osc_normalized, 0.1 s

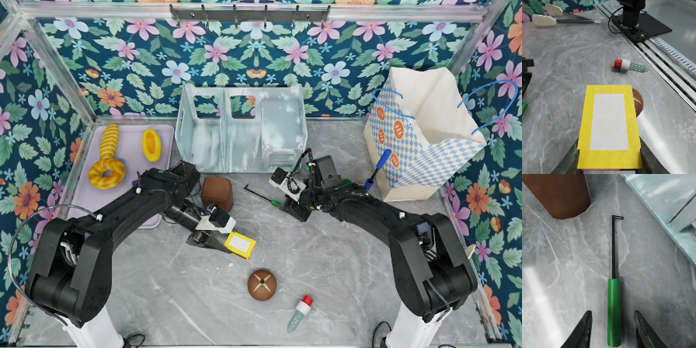R 398 -85 52, 31 54 -78, 86 -50 0, 41. L 253 60 131, -36 -80 -48, -91 41 0, 43. Camera -5 -2 853, 53 -1 -85, 0 -100 1

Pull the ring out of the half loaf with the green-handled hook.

[0.005, 0.005, -0.030, 0.002, -0.004, 0.000, 0.13, 0.000, 0.000, 0.000, 0.000, 0.000, 0.000, 0.31]
